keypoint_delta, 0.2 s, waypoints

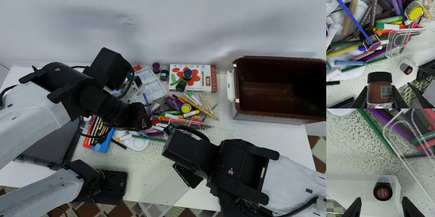R 50 487 27, -18 98 10, 75 7 65, 59. L -83 437 122, 41 91 -6, 90 -41 -16, 32. Camera 557, -5 93 37, 100 5 0

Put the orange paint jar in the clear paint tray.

R513490505455476496469506485 L517484504532470502564475531
